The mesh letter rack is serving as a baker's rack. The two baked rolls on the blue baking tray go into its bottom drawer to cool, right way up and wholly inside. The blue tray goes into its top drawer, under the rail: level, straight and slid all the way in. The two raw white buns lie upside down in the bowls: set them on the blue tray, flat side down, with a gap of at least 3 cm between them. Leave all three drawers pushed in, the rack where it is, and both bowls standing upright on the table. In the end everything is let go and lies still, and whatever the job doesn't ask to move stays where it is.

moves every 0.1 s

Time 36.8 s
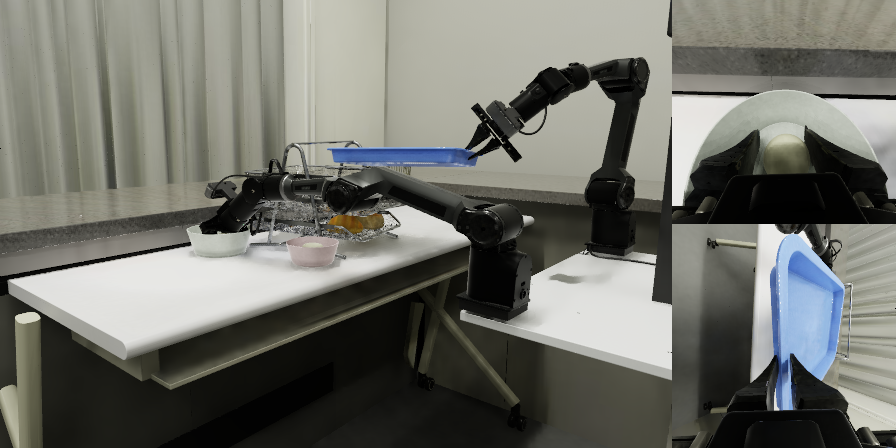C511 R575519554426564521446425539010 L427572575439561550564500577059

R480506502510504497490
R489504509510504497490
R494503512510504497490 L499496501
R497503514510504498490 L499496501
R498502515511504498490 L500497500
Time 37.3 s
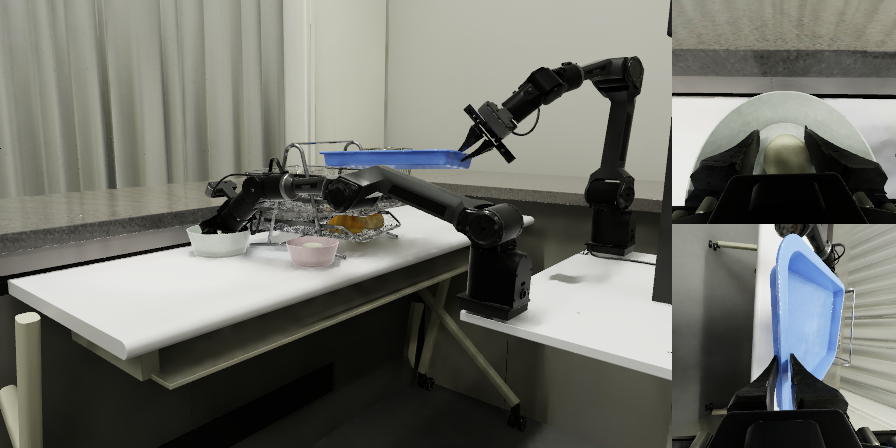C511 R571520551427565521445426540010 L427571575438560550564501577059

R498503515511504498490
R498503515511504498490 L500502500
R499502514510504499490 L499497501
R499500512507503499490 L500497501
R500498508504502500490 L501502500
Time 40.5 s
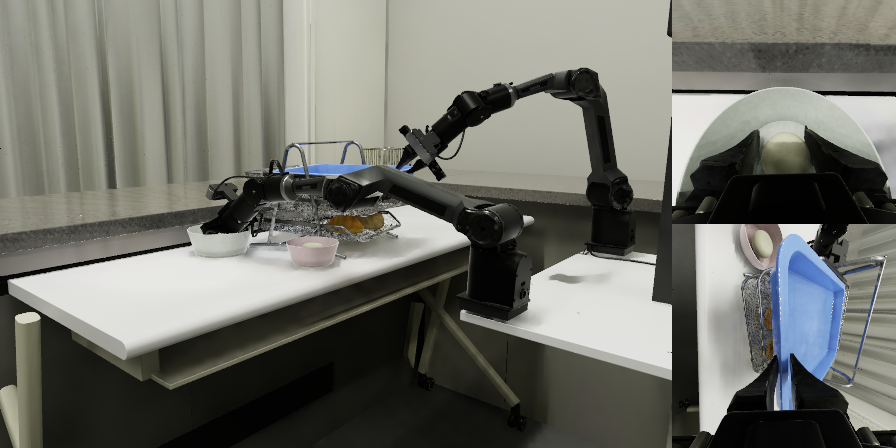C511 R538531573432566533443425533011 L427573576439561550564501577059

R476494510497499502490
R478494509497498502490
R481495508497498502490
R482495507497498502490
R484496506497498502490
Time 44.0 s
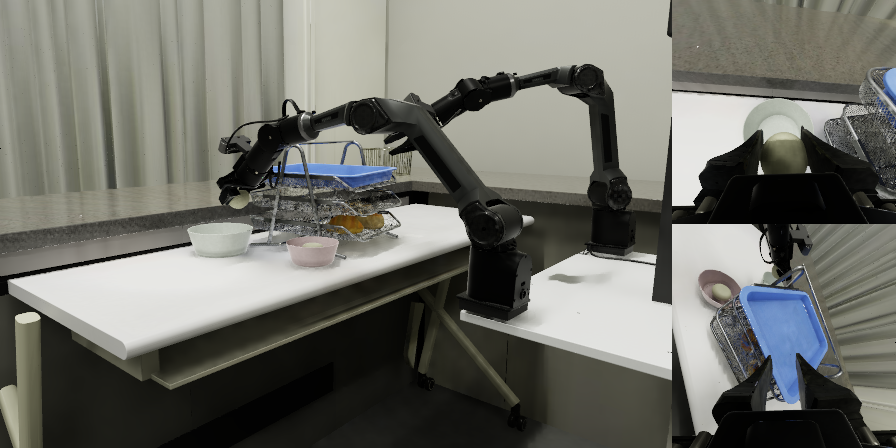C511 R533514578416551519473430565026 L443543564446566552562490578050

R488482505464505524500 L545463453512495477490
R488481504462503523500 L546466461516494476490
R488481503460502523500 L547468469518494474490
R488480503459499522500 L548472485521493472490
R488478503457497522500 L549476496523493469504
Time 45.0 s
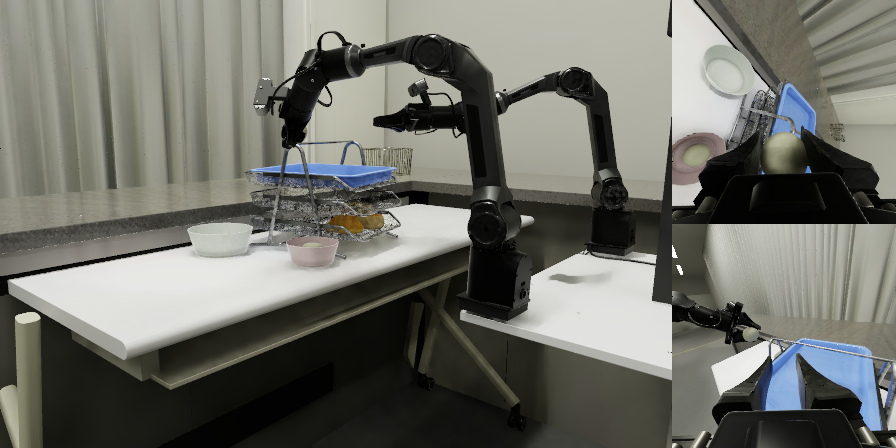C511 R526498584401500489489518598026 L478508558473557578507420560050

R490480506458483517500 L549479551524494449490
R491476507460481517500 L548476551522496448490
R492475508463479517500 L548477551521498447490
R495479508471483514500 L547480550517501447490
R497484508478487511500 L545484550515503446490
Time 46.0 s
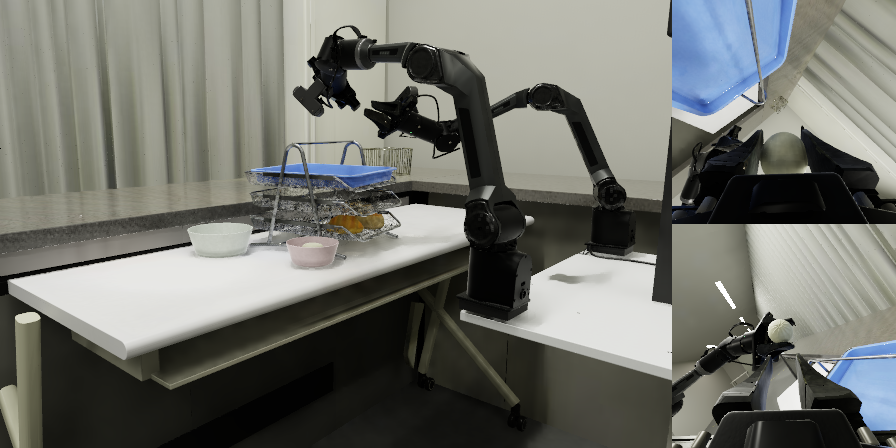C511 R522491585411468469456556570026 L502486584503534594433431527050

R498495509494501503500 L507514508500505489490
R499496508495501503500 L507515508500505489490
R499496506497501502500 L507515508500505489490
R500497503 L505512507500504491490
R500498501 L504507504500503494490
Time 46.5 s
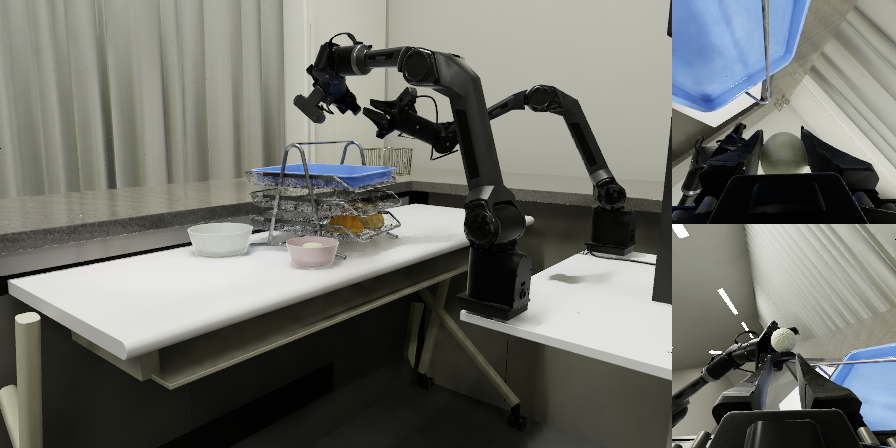C511 R522490587411465471455558568026 L503490585508534594429436529050

L503502502501502497490
L503498500
L502497500
hold
hold
hold
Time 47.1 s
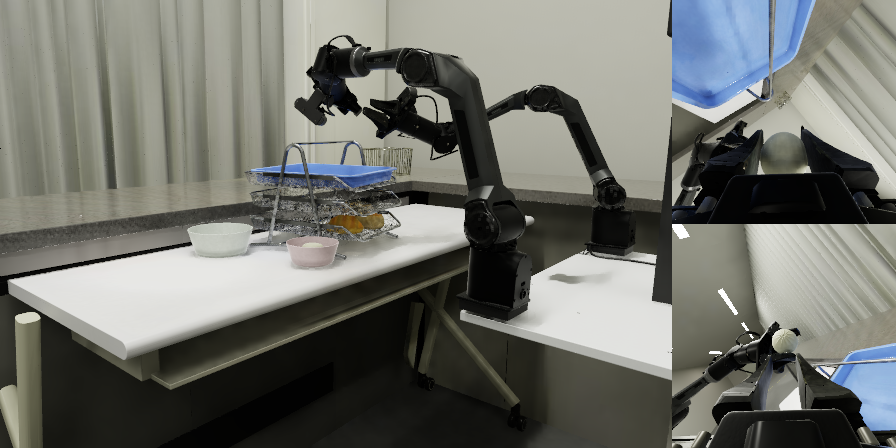C511 R522490587411465471455558568026 L504490586511533594427438530050

R497499499500500500540
R494499498500500500540
R490498496500500499532
R486498494500500499513
R484499494
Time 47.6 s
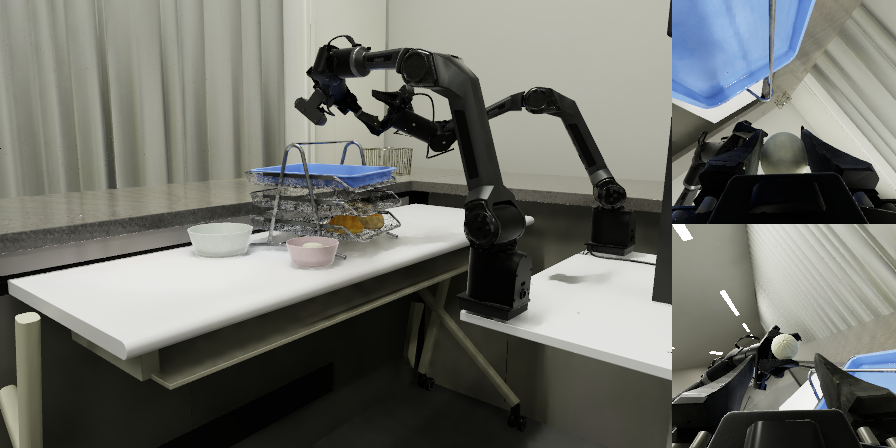C511 R519487587412463471454557568072 L504490586511533594427438530050

R482499492
R482499492
R481498493
R480496492
R479494491
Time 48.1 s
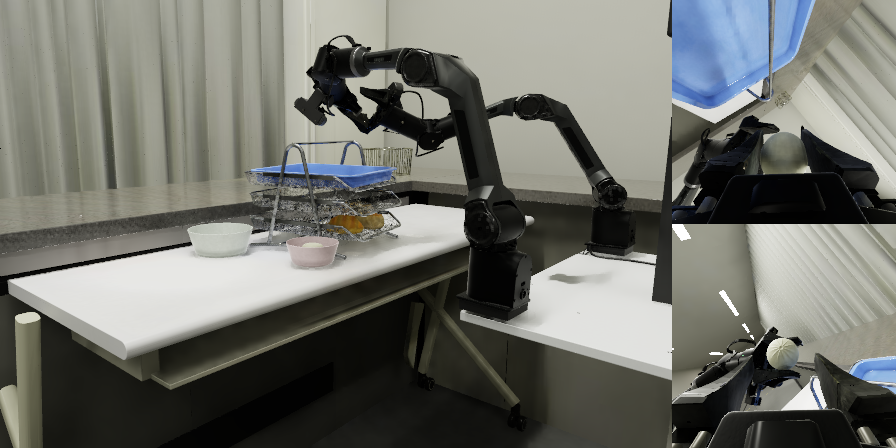C511 R512486585412463471454558567072 L504490586511533594427438530050

R478493490
R478492489
R483495491
R488496493
R494497495
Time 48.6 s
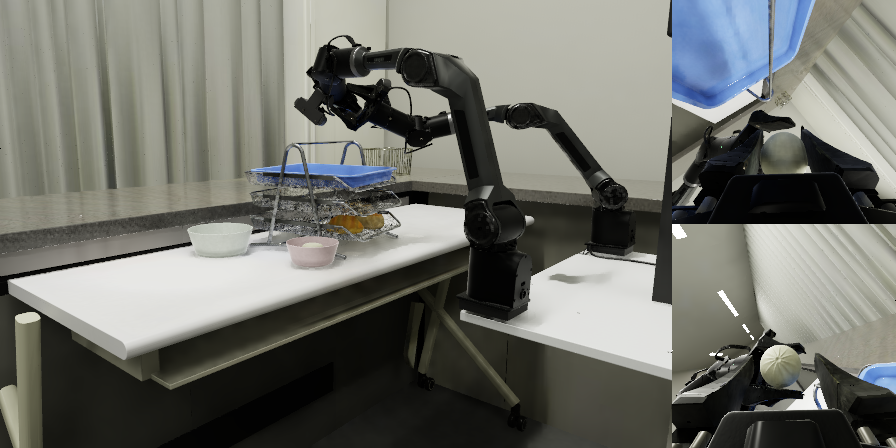C511 R505484582412463471454558567072 L504490586511533594427438530050

R497497496
R499497497
R500497497
R500497497
R500497497
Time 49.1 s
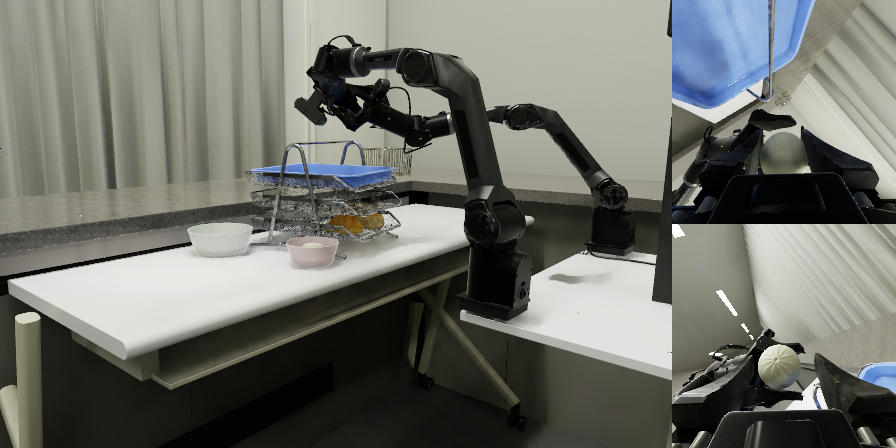C511 R504484582411464471454559567072 L504490586511533594427438530050

R500497498
R501496498
R502495498
R502494498
R502495499
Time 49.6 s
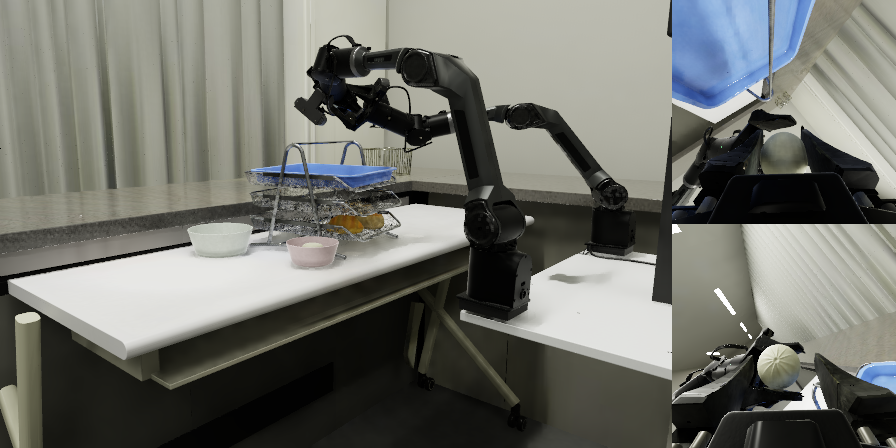C511 R504484582411465472456558568072 L504490586511533594427438530050

R501498499
hold
hold
hold
R500500500500500500473
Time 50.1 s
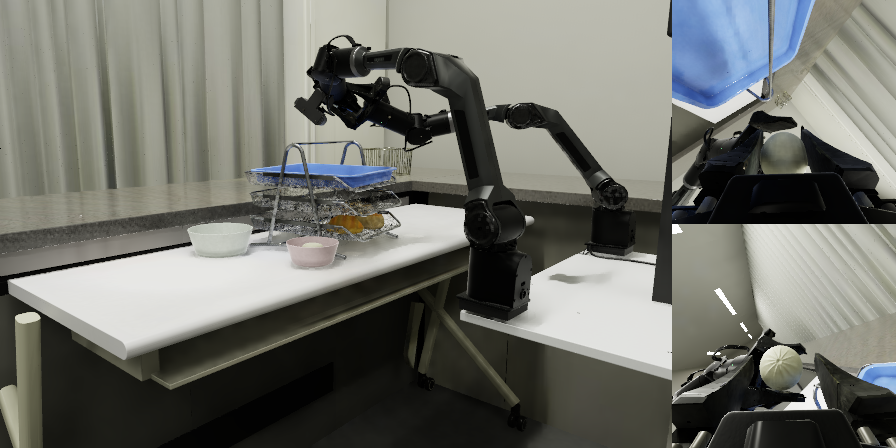C511 R504484582411465471455558568066 L504490586511533594427438530050

R500500501500500500473
R500501501500500500486
R499502501499500499495
R499502500499500499495
R499502500500500500495
R499502501500500499505
hold
L500501500500500500504
L500500500500500500490
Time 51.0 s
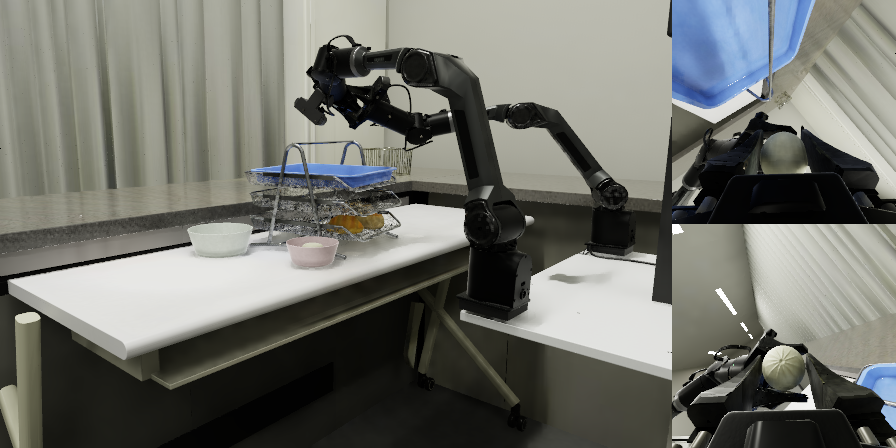C511 R504483581411465471455558568051 L504490586510533594427438530050

L500500500500500500522
L500500500500500500522
L500500500500500500514
hold
R501498499
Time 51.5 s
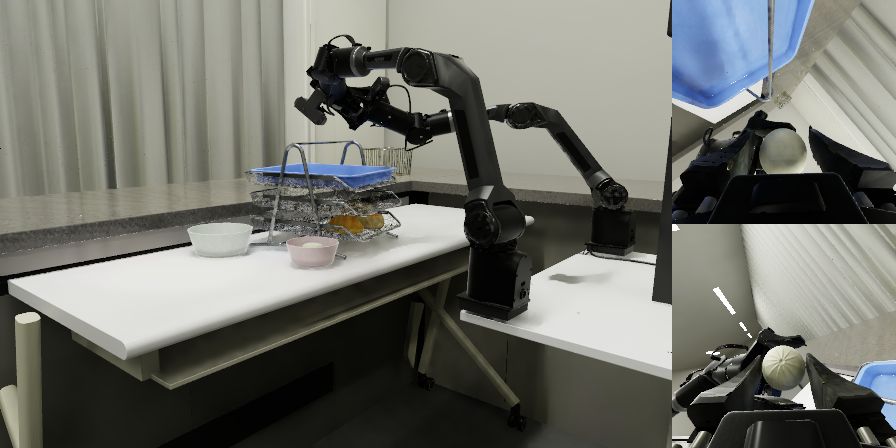C511 R504484581410466471456559568051 L504490586510533594427438530070

R501498500
R501498500
R501498499 L498498492
L497496483
L496492469499500500500
L493490458499499501500
R501505500502505496500 L493503455495499512500
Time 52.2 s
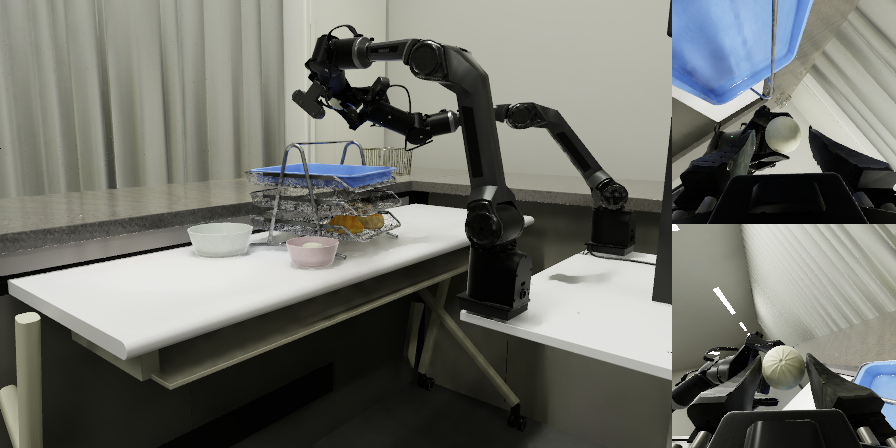C511 R504484581410466471456559568051 L503486575510533594428437530070

R501511500503510491500 L493518455492499521500
R501522503508518482500 L493534458487501531500
R502529502513523475500 L490545459484502537500
R503536503518524471500 L487549460482504541500
R504540503521523469500 L485550459480505542500
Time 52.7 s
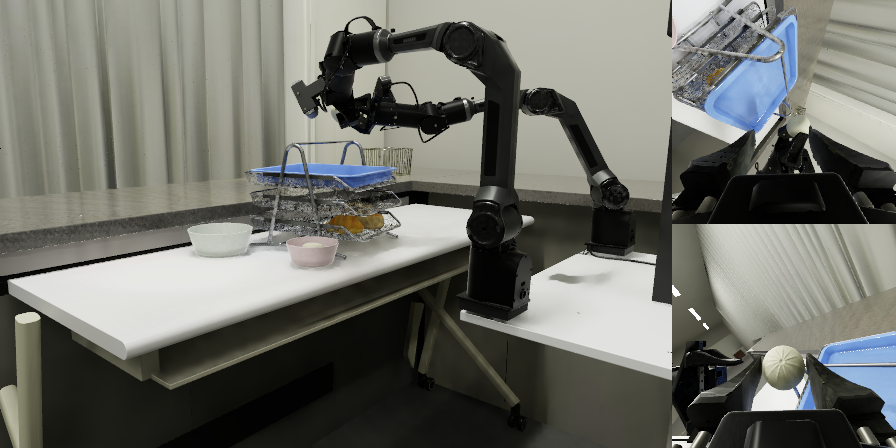C511 R504493582401492490487556582051 L503495559498547588459419542070

R506544504523520467500 L485550459479507541500
R507546504525517466500 L485550459477509540500
R507545504525512465500 L484551461476511538500
R508542504525508464500 L483552462474513537500
R505544503522504466500 L482554468473517534500
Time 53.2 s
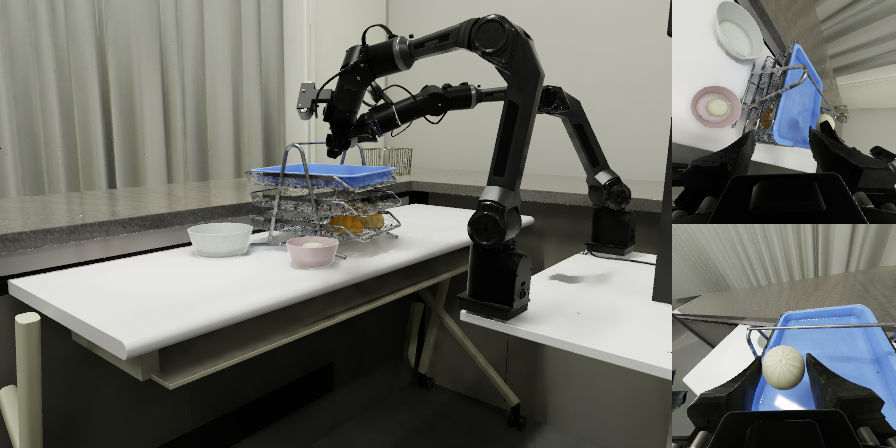C511 R508511581411542516528522594051 L501513542480564574518428567070

R502546504519502469500 L482556473471519532500
R496543505514501479500 L481560482470523528500
R492538506511500487500 L480564489469525524500
R490529506508500494500 L479570499467528520500
R489522507507500497500 L480574506467530517500
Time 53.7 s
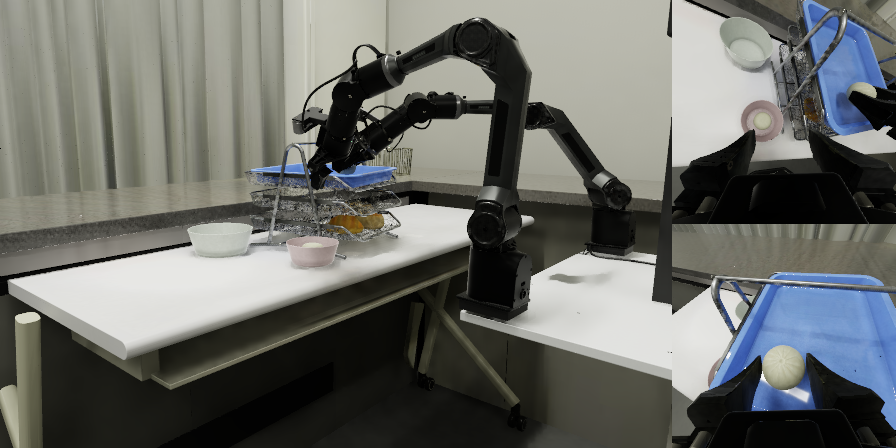C511 R506527581424561521531505595051 L497533537479580556562467571070

R492514507506500499500 L479571511469532516500
R495509507506500500500 L478567513471532516500
R497503507506500501500 L481553509477526514500
R497500507506500501500 L484540505482519511500
R498499507506500501500 L488525501489511508500
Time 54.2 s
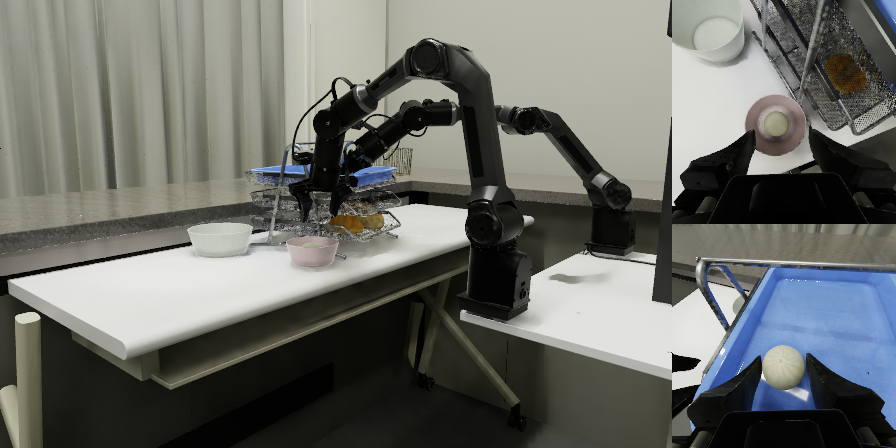C511 R504531581424562521531505595051 L493553542484591539587495549070

R499499507506500501500 L490515499493506506500
R499497507506500501500 L491511497495503504500
R499498507506500501500 L491510497496502504500
R499498507506500501500 L492510496496502504500
R499498506505500501500 L492510496496502504500
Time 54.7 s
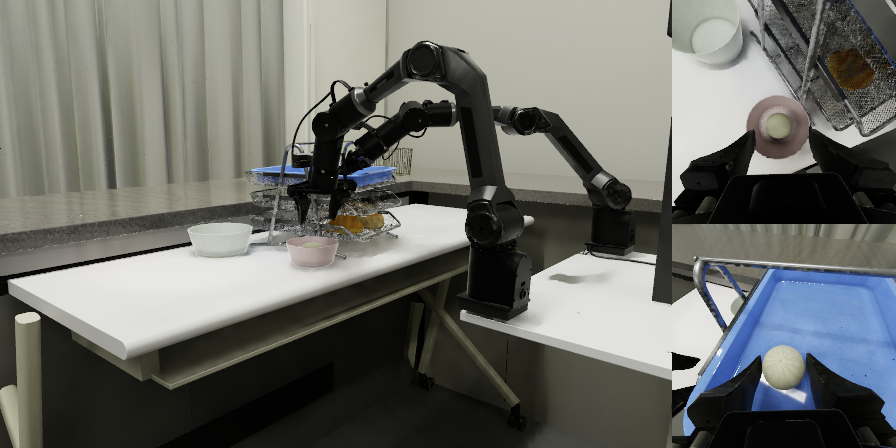C511 R504531582424561523530502595051 L492554542483591537589498546070

R500499504 L494508496496502503500
R500500502 L496506497497501502500
L498503499
hold
hold
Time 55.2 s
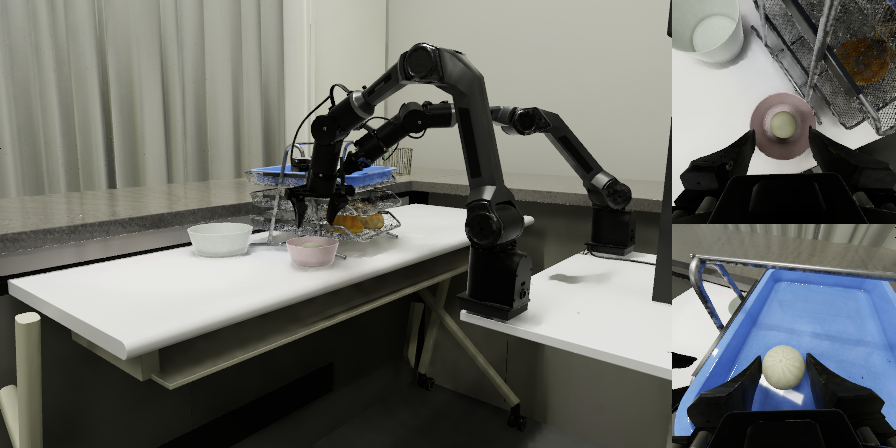C511 R504531582424560524530500595051 L490556541482592535590501545070

hold
hold
R500499500500500500514 L499503501500500500491
R500499500500500500514 L499506502500500500491
R501499500500500500509 L498513503500500500495
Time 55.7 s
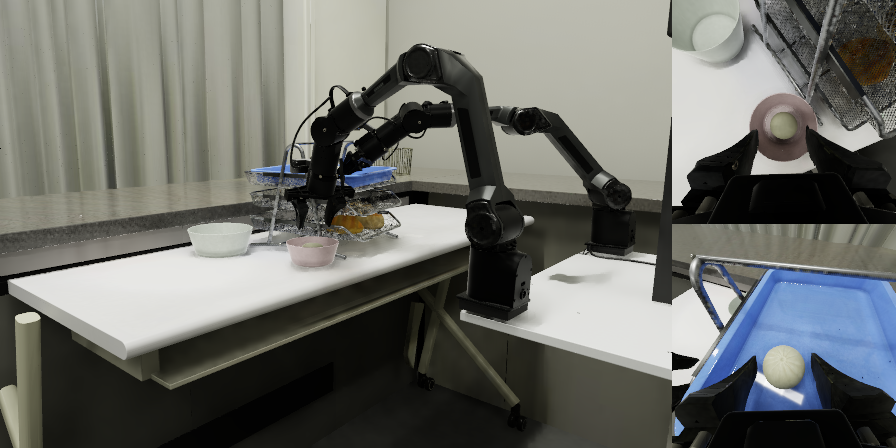C511 R504531582424560524530500595064 L490557541481592534589501545063

L498517504
R502494500 L498519504
R504489500 L500521504
R512478500 L501520504
R518468500 L501518503
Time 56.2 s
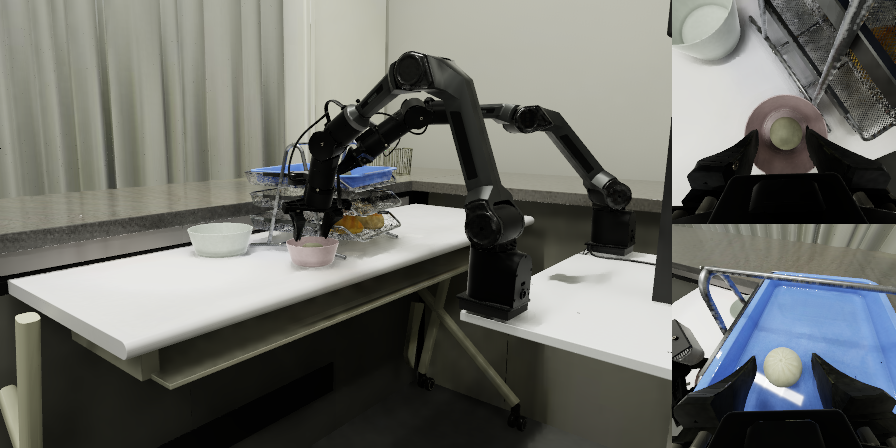C511 R505527583423559524530500595065 L488565543480592534589502545062

R523465500498501501500 L501516503
R524470500495501503500 L502515502
R520480501489502510500 L502513502
R515486503483502517500 L502512502
R511488505476500524500 L502510501
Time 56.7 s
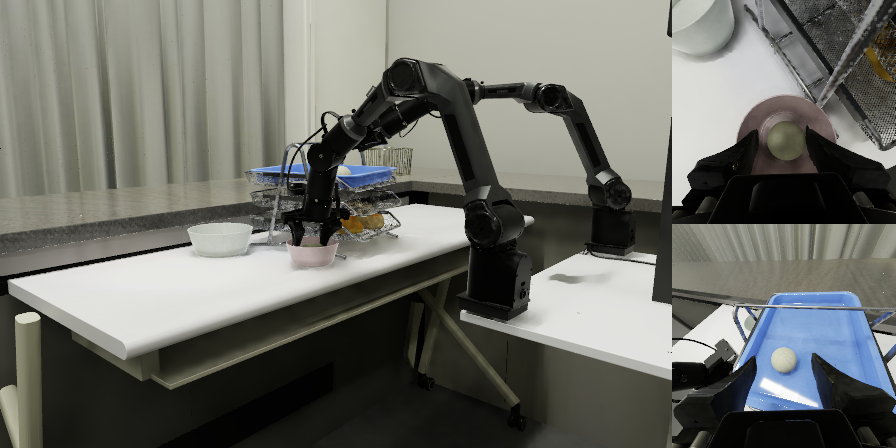C511 R514514582416550519531516594065 L488570545481592534589502545062

R510487509473499528500 L503509501
R509485510470496529500 L503507501
R509484508467494529500 L503506501
R509484506466489527500 L503505500
R510484506465487525500 L503504499
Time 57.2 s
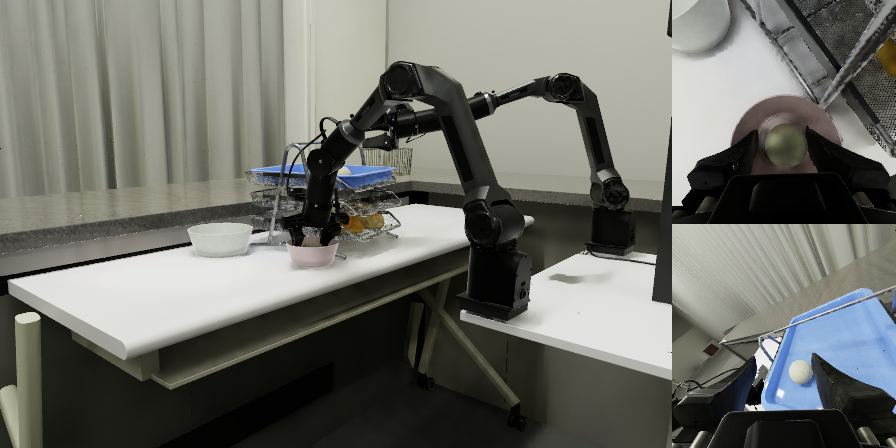C511 R518507586401516500510561578065 L487573545481592534589502545062

R510485506465483523500 L503502499
R511486507465481522500 L503501499
R510489509466479519500 L503501499
R508496510467478516500 L503501499
R505501511474483511500 L503501499
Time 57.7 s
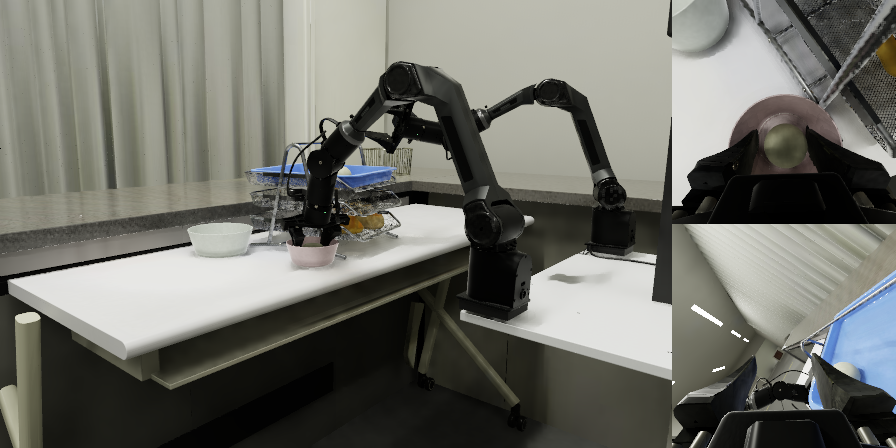C511 R523499587406482472471586543065 L488573545481592534589502545062

R502501511480488509500 L502500499
R499501512488495505500
R497502512492500503500
R495504514494503501500
R494505514494504500500
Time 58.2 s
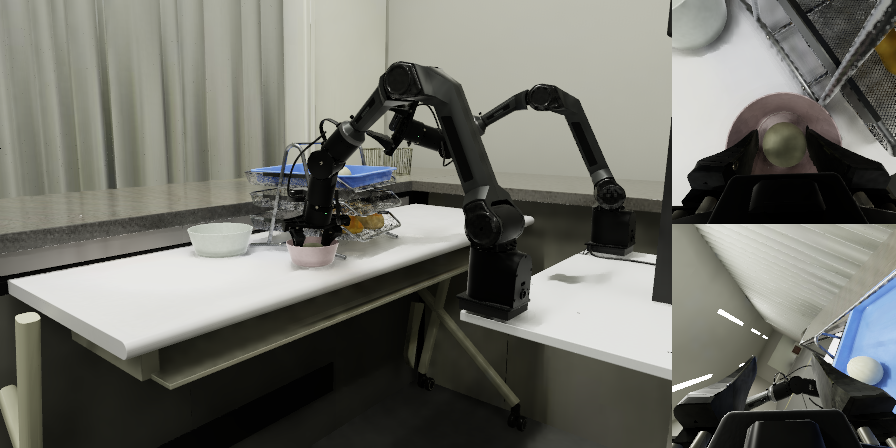C511 R525498586410473465462587531065 L488573545482592534589501545062

R493505515494504500500
R493506515494504500500
R494504513495504500500
R497502510496503500500
R499499506498502501500
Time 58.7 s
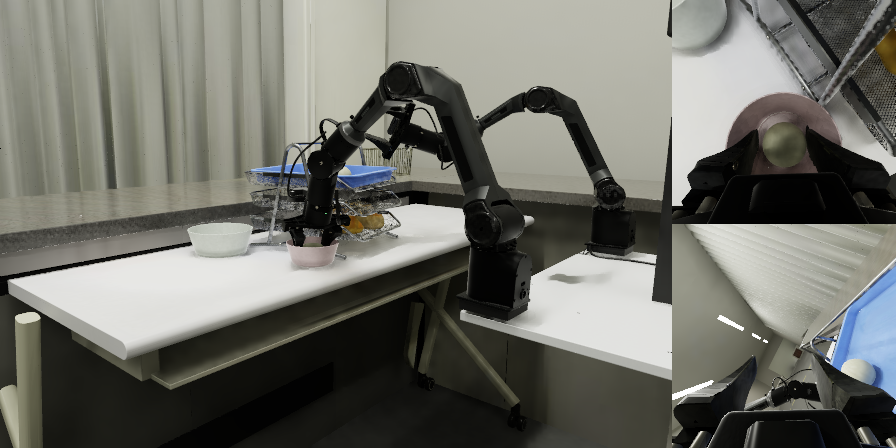C511 R524500589409472469463589528065 L488573545482592534589501545062

R499498503
R500499501
hold
hold
hold
L500500500500500500482
